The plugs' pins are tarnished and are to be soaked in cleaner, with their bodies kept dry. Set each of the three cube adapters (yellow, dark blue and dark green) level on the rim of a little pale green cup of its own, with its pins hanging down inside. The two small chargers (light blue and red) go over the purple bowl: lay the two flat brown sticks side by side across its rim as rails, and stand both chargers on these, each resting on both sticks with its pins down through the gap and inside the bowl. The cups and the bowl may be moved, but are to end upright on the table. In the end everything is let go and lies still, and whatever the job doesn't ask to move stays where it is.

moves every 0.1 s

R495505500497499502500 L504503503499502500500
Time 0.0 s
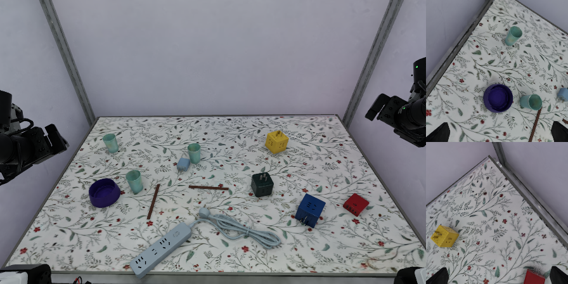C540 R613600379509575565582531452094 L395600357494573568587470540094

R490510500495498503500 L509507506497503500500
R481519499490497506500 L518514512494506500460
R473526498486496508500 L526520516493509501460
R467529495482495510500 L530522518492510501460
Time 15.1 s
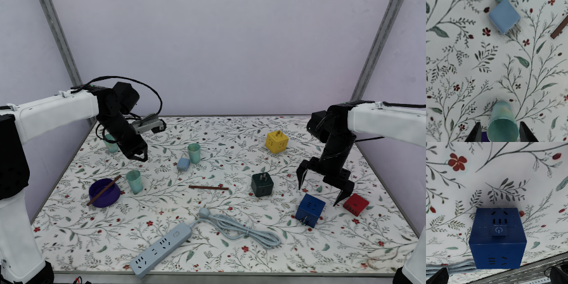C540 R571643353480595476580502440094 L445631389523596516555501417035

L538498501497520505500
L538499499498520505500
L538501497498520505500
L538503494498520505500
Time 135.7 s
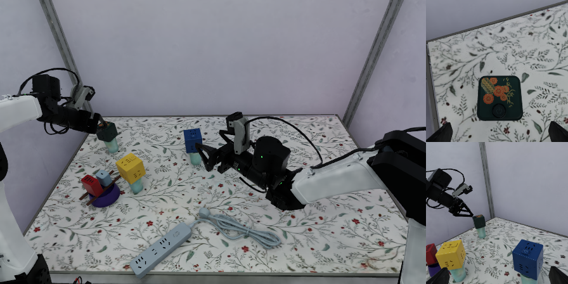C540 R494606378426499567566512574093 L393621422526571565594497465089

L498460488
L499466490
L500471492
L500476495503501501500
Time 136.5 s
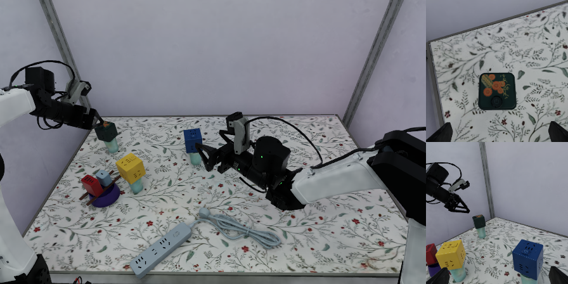C540 R494606378426499567566512574093 L393615419526572564594497465089

L499483499503500501500
L500492500
L500503500
L500507500
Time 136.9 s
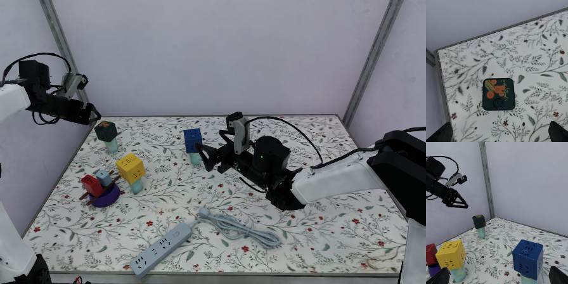C540 R494606378426499567566512574093 L393610419526570566593499464089

L500507501
L500506501
L500506501
L500506501
L500505501
L500505501
L500505501
L500505501
L500505501
L500504501
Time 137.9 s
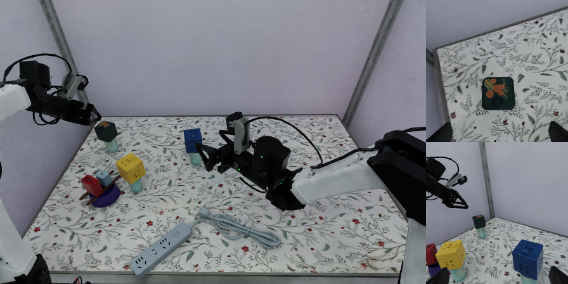C540 R494606378426499567566512574093 L393611419526571566593499464089

L500503501
hold
hold
hold
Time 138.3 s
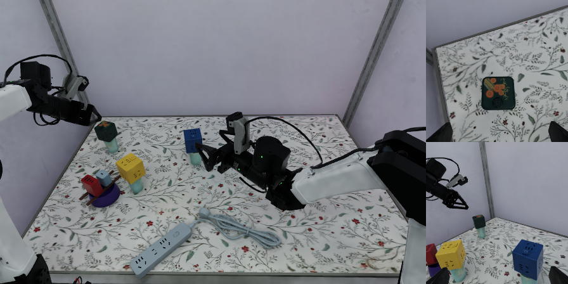C540 R494606378426499567566512574093 L393612419526571565593499464089

hold
hold
hold
hold
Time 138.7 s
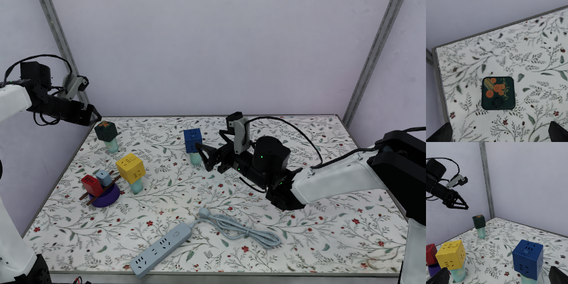C540 R494606378426499567566512574093 L393612419526571565593499464089

hold
hold
hold
hold
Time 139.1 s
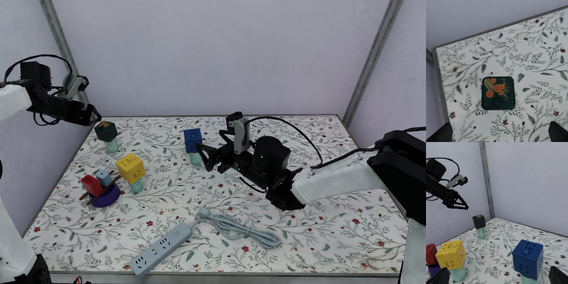C540 R494606378426499567566512574093 L393612419526571565593499464089

hold
hold
hold
hold
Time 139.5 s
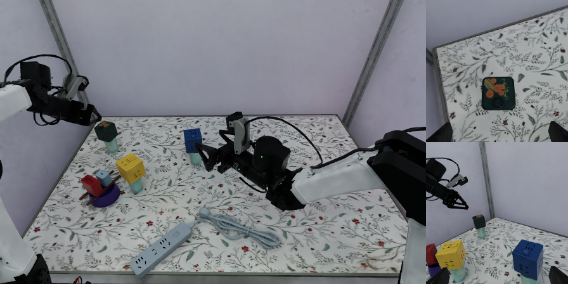C540 R494606378426499567566512574093 L393612419526571566593499464089

done
